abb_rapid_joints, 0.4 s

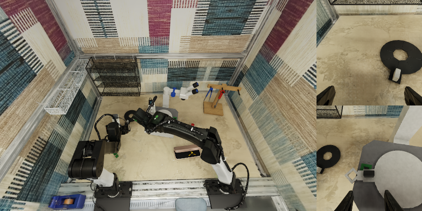R joints 61 124 118 -56 41 52, 349 85 205, 74 -3 -67, -3 -100 0, 43. L joints 0 89 23 39 -9 1, 383 330 82, 87 16 -46, 13 -99 -9, 93. Camera -112 56 884, 63 -1 -77, -3 -100 -1
T_ROB_R: MoveAbsJ [60.5,123.6,118.2,-56.3,41.5,51.6], vmax, fine, tool0;
T_ROB_R: g_MoveTo 42.7;
T_ROB_L: MoveAbsJ [-0.4,89.2,23.2,38.7,-9.4,0.5], vmax, fine, tool0;
T_ROB_L: g_MoveTo 93.2;

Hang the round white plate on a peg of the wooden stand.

T_ROB_R: MoveAbsJ [59.2,124.4,117.1,-53.3,41.1,50.0], vmax, fine, tool0;
T_ROB_R: g_MoveTo 41.3;
